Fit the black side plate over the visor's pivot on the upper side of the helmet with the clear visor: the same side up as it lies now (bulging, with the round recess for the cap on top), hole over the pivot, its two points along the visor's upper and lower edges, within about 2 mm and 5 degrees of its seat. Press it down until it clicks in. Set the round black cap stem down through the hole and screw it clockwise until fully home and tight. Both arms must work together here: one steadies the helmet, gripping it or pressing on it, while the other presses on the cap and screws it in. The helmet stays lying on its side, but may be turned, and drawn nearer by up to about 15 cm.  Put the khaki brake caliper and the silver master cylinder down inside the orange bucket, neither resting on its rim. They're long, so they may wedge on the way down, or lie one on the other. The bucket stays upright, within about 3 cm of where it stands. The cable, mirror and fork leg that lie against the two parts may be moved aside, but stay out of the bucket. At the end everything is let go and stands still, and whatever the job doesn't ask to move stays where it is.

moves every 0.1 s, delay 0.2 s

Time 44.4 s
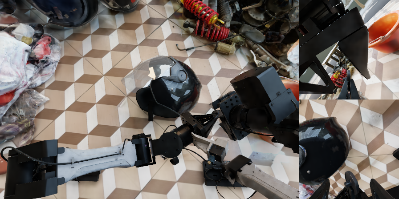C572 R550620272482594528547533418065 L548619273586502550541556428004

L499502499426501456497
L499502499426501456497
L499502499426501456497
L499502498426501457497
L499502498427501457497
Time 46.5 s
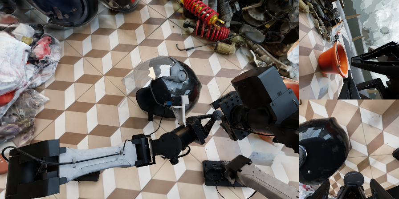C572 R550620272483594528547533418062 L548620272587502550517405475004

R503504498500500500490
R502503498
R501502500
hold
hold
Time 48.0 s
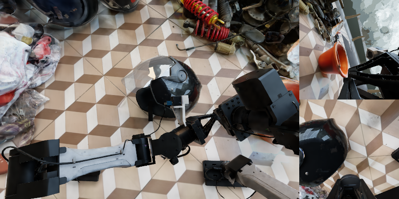C572 R551621272483594528547533418031 L548620272587502550517405474004

R499499500500500501493
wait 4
L500499500500500500540
L500499500500500500540
L500499500500500500540
L500500501500500500518
L500501501500500500512
hold
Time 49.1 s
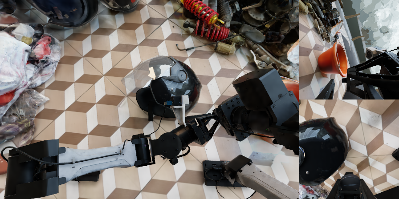C572 R551621272482594528547534418031 L548620272587502549517405474058

hold
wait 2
L487501493
L474501485
L472499485
R494499512500494500490 L471492481
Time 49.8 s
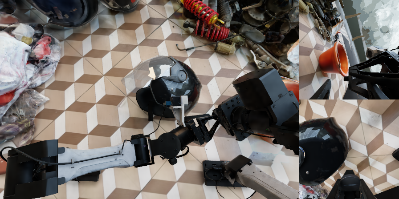C572 R551621272482594528547534418031 L545622271587504549519405474060

R487497525501487500490 L469492481500498497500
R485497528501486500490 L471498485
R479496533502481502490 L482498492518497509500
R476497536502478502490 L494499500535497519500
R480493530503480503490 L499503502537497521500
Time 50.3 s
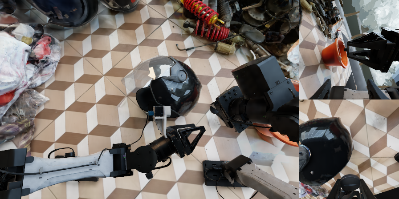C572 R548621280480595524556532424031 L533619263588501548519407467060

R477494533504478504490 L500504501545498526500
R476497534503477503490 L500504501551498530500
R479497530503480503490 L500504501545498527500
R477501533503479503490 L500504501548498529500
R477503533503478503490 L500504501552498531500
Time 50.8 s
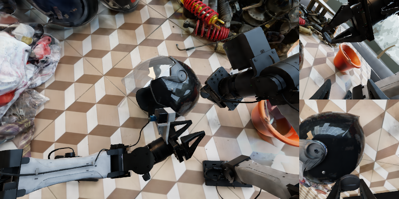C572 R541619293473594521570534437031 L533619263588501548539440430060

R479502530503481503490 L500504501546498527500
R478505533502479503490 L500504501549498529500
R477506534502478504490 L500504501553498531500
R480505529502480503490 L500504501546498527500
R486506515507467499490 L500504501551498530500
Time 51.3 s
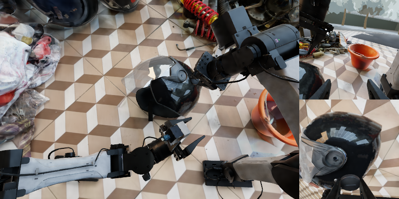C572 R535620305467593517581537455031 L533618264587501548548501413060

R492503503514454495490 L500504501557498534500
R495499499520443493490 L500504501565498538500
R496499499523437492490 L500504501569498541500
R496500500525434492490 L499503501570498542500
R496500500525432491490 L500503501571498542500
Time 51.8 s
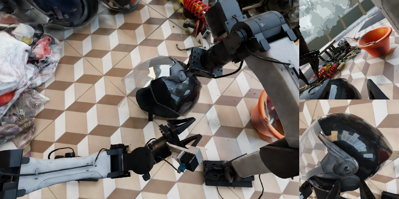C572 R533622310466593514594534504031 L533618264587500548533572439060

R496500500526431491490 L500503501572498542500
R495500499526431491490 L500503501572498542500
R495500499523438492490 L486505505553500530500
R495500499521444493490 L472509509533503518500
R496500499518450494490 L461510512517505508500
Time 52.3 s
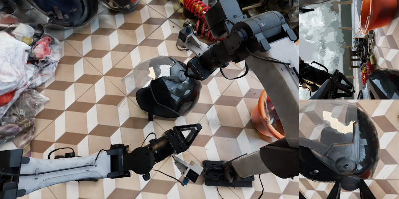C572 R532622311466593514563511577031 L532618263587501549490598516060

R496500499514462496490 L470501511508505502500
R496500499508475498490 L473499507504507499500
R496500499504486500490 L472502505502509498500
R496500500502493501490 L464509508501510499500
R496500499500496502490 L474506504501509498500
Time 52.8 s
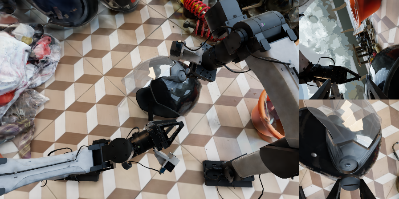C572 R532621311467593514525494597031 L515622270589501545484594530060

R496500499500497502490 L476504501500510498500
R496500499 L474506501500511498500
R496500500 L465509506500511499500
R497501500 L474507503499510499500
R498501500 L481509506499512499500
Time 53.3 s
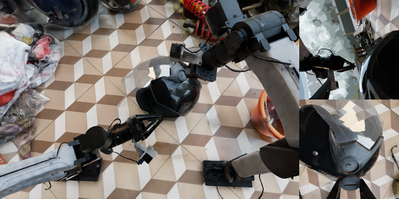C572 R531621310465593514522494597031 L500624276592498540488594532060

L485513512498514500500
L484515518497513500500
L492510517497513499500
L501504510498514498500
L505500510499512497500
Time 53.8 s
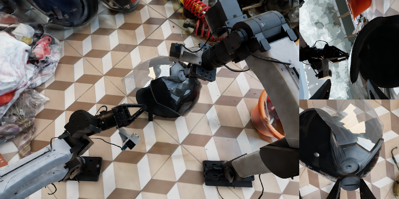C572 R531621310464592514522494597031 L493629284594499533489594532060

L505493512501509496500
L504490512501507496500
L503492511500506497500
L503495510499505498500
L503498510498504498500
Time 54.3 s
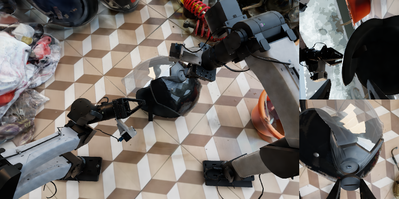C572 R531621310464592514522494597031 L494630289597498523494594534060

L503500511498503499500
L502500513498502499500
L502499511
L502499508
L502500506497501499500
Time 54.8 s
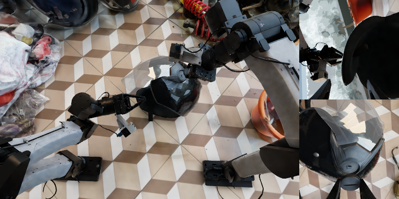C572 R531621310464592514522494597031 L494630291598497520496594535060

L502500506496500499500
R500500500500500500504 L502501506496500499500
R500500500500500500490 L501501507496499500500
R500500500500500500493 L501501506497499500500
R500500500500500500493 L500501504
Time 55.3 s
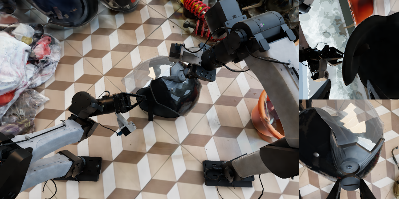C572 R531621310464592514522494597031 L494629292598496519497594534060

R500500500500500500493 L500503502
L500503501
L500502501
hold
hold
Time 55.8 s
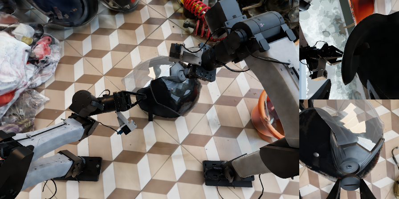C572 R531621310464592514522494597031 L494629292598496519497595532060

L509498501500500500490
L516495501500500500490
L516494502500500500494
L516496501
L514499502
L514500502
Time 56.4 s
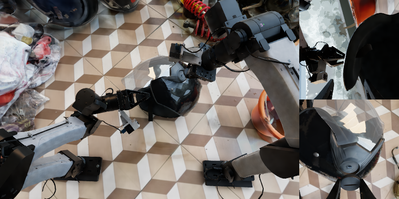C572 R531621310464592514522494597031 L499627293598496518498595532051

L511500502
L509500502
L509500502
L511500501
L512499501
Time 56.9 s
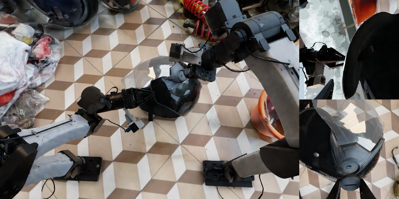C572 R531621310464592514522494597031 L502628294598497519497595531051

L510499500
L507499500
L504499500
L503499499
L503499499
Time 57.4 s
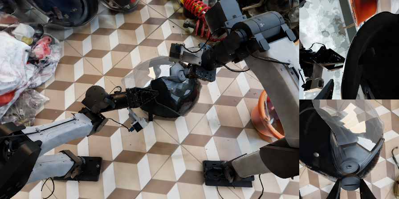C572 R531621310464592514522494597031 L504627294598497519497595531051

L503500499
L503499499
hold
hold
hold
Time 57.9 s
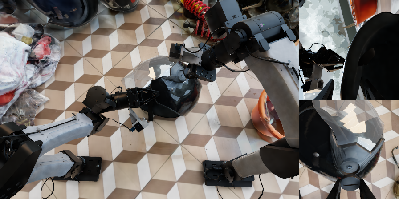C572 R531621310464592514522494597031 L505627294598497519497595531051

hold
hold
L500500499500500500460
L500500499500500500460
L500500500500500500467
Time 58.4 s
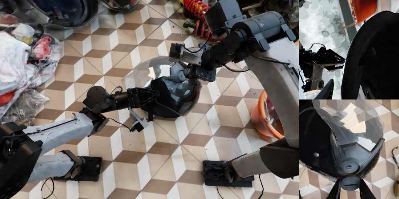C572 R531621310464592514522494597031 L505627294598497520497595532033

L499501500500500500480
L499501500500500500480
L499501500500500500480
R497504501498504500490
R494508501496508500490
R493511502495510501490
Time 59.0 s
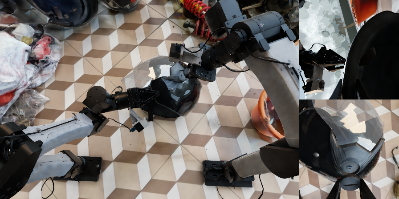C572 R531622310464592514522494597031 L505627294598496519497595532021

R493512503495511500490
R493510502496508500490
R494508502498505500490
R495507502
R496508502
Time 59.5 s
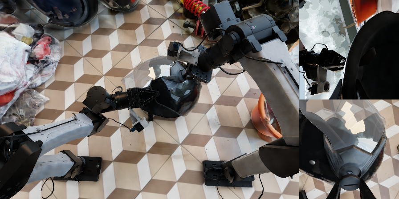C572 R529625311465593512533500594031 L505627294598496519497595532021

R495507502500500499490
R495508501
R496509500
R498508500
R499507500
